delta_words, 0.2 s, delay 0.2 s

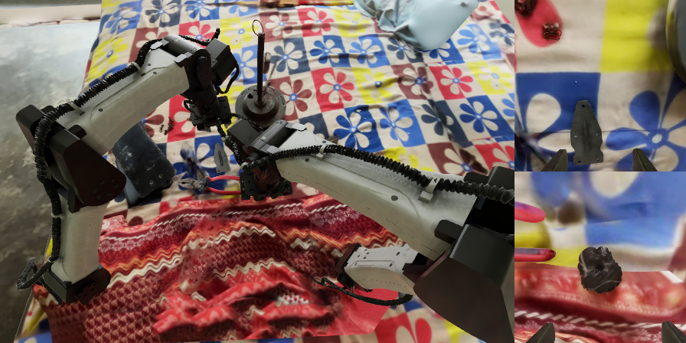R 29 503 145, -2 100 -1, 99 2 12, 77. L -110 485 342, 4 99 11, 97 -7 22, 47. Camera 577, 2 93 37, 100 -2 0

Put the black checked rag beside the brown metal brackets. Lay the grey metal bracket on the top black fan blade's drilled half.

R right 1 tipaway 1 cw 1 tipright 1 close 1 L left 11 down 3 near 12 tipnear 3 ccw 2 tipleft 3 close 1
